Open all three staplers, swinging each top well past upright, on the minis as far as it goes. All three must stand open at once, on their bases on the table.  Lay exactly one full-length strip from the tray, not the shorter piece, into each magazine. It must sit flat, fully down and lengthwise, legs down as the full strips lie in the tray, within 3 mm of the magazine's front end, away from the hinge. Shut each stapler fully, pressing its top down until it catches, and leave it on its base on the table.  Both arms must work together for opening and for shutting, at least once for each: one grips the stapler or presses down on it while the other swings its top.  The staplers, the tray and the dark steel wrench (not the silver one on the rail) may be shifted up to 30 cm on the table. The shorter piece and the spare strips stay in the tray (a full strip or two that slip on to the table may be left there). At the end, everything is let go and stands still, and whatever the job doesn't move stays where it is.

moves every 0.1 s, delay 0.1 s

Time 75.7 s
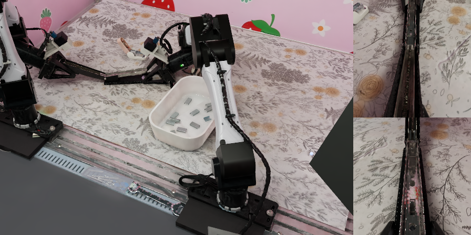C544 R473699499412546495494499600038 L421691498583556505507499400027

R497502497 L498514496499503502500
R497502497 L498515495499502502500
R497502497 L499515495499502502500
R496502496 L499514495
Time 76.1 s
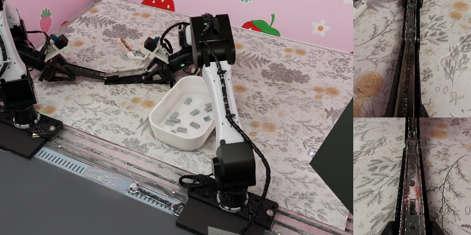C544 R473699499412546495494498600038 L420694498583556505506500400027

R496502496 L499511494498502501500
R496502496 L500508494498502501500
R496502496 L500506494498502501500
R496502496 L500505494497502501500
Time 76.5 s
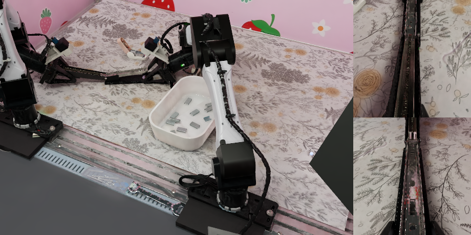C544 R473699499412546495494498600038 L420696498582557506506501400027

R496502496 L500504494497502501523
R496502496 L500504494497502501523
R496502496 L501502494496501500514
R497502497 L501500494496500499500
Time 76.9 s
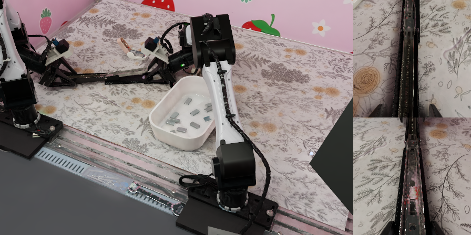C544 R473699499412546495494499600038 L420697498581558505505502400049

R498502497 L501499495497500498500
R499502497 L502498496497500498500
R499502498 L502498496497500498500
R499502497 L501498498
